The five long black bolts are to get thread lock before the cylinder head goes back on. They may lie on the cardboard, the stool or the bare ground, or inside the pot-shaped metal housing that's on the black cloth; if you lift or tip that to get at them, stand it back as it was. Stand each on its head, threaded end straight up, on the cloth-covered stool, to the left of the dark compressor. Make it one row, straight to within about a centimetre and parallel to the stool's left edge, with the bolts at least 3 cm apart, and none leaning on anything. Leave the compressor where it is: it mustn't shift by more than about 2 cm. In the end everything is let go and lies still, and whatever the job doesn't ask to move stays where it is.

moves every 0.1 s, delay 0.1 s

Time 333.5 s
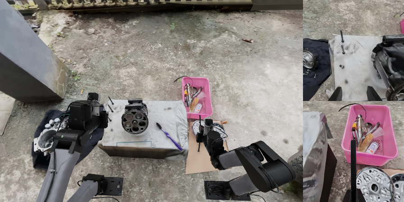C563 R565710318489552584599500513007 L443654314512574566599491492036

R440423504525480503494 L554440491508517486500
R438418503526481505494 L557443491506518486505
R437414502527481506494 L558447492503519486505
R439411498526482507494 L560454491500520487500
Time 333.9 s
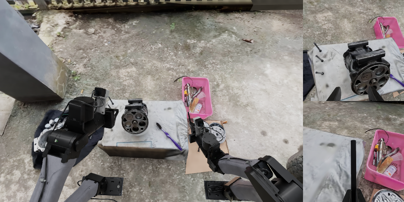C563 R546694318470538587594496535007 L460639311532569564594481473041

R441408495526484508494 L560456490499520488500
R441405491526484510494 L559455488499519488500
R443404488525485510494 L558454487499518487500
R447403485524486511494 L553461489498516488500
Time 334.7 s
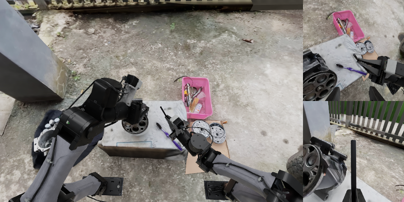C563 R511657313441508580579485560007 L489624307558569543579466449041

R486434486514496511494 L515490500500504495500
R495448489511498510494 L510487501503503495500
R499454491509499510494 L508485500504503495500
R502456492509499511494 L508484500505502494500
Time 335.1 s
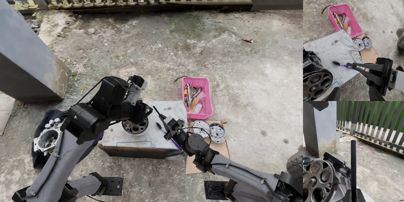C563 R505650310437504577576481563007 L492626307559572538578464449041

R502454493509500512494 L508484501505502494500
R502453493509500512494 L508484501505502494500
R502453493509500513494 L507484501505502494500
R502453493509500513494 L507484501505502495500
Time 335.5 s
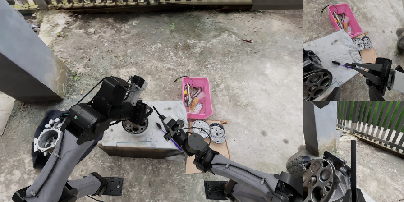C563 R505650310437504577575481563007 L492626307559572538578464449041

R502453493509499513494 L507484502505502495500
R502453493509499513494 L507483502505502494500
R502453492509499513494 L507483502505502494500
R502453492509499513494 L507484502505502495500
R502453492509499513494 L507484502505502495500
R502453492509499513494 L507483502505502495500
R502453492509499513494 L507484502505502494500
R502456494508500512494 L507484502505502494500
R502464496507500510494 L507484502505502495500
R502478498504501507494 L507484502505502495500
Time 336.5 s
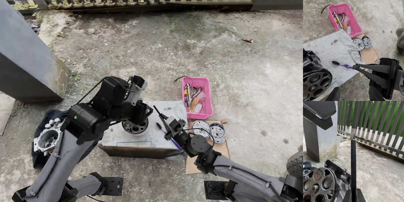C563 R505641309436495577576482563007 L492626306559572538578464449041

R501489500503501504494 L507484502505502495500
R501491500502501504494 L507484502505502495500
R501491500502500504494 L507484502505502495500
R501492500502500504494 L507486502505502495500
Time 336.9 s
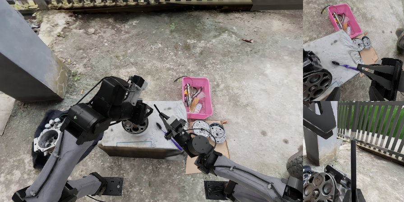C563 R505641308436495577576483562007 L493625306559571538577463448041

R501492500502500504494 L506489502504502496500
R501492500502500504494 L505491503504501496500
R501492500502500503494 L504491504504501496500
R501493500502500503494 L504491504504501497500
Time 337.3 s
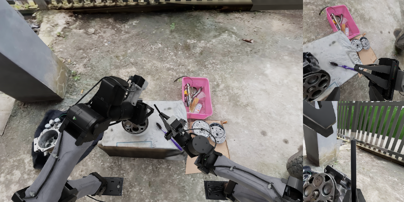C563 R505640308436494577576483562007 L493624306561570538576462447041

R501494500501500503494 L503492504504501497500
R501494500 L503492504504500497500
R501495500 L503492504503500497500
R501495500 L503492504504500497500
R500498500500500501494 L509501507500501499500
R500501500500500500494 L516509509496501500500
L521513513494500500500
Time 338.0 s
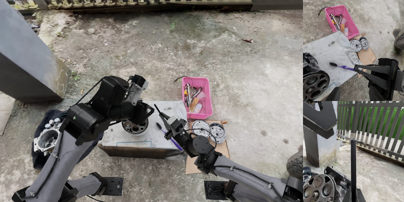C563 R505640308436493577576483562007 L494624306561570537576462447041

L522515514493500500500
L517512511495500500500
L514508508497501500500
L512506506
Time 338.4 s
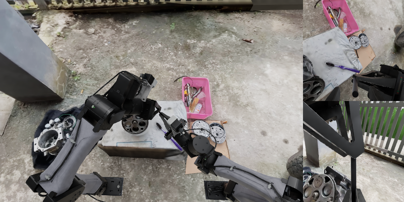C563 R505640308436493577576483562007 L501631310559575531577460450041

L511506506499501500500
L508504505
L505501505
L503497504
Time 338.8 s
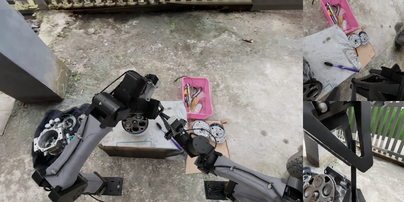C563 R505640308436493577576483562007 L503633311558576528577460450041

L501495503
L501495503
L501497503
L501498503
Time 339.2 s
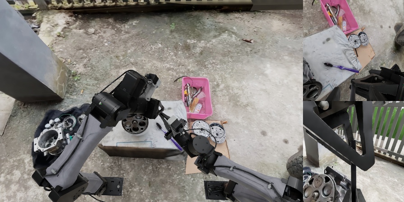C563 R505640308436493577576483562007 L503632311559575529576460449041

L501499503
L501499503
L501499503
L501499503
R500502500 L501499503
R500502500 L501499503
R500502500 L501499503
R500502500 L501500503
R500502500 L501500502
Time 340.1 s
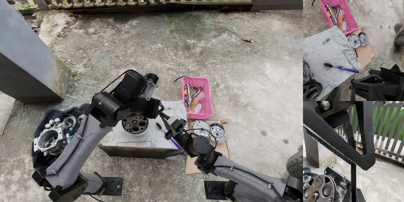C563 R505639308436493577577483562007 L503632311559575529576460449041

R500502500 L501500502
R500502500 L501500502
R500502500 L501500502
L501500502
L501500502
R500502500 L501500502
R500502500 L501500502
L501500502
L501500502
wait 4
